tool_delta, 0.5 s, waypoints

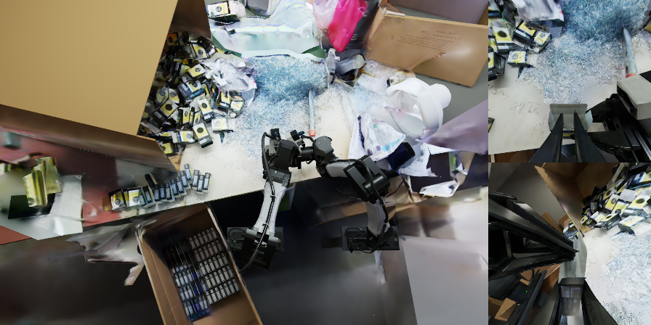R 128 1323 369, -99 3 -12, -9 58 81, 22. L 110 1278 387, -6 78 63, 99 -1 10, 13. Camera 1437, 0 97 26, 100 0 0

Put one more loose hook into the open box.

R500500500500500500498 L519501491
